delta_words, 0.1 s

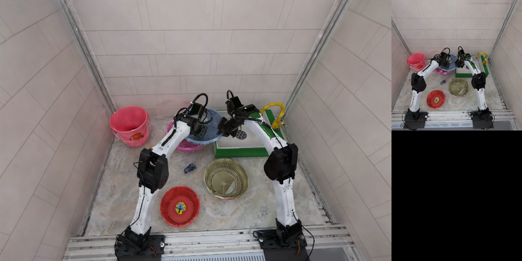R 132 734 604, -43 88 21, -79 -48 37, 12. L 25 744 626, 23 84 50, -90 -1 43, 23. Camera 909, 0 76 65, 100 -1 0

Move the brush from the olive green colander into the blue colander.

R right 1 up 1 away 2 cw 1 close 12 L right 9 down 17 away 7 tipaway 1 cw 1 tipright 1 close 23
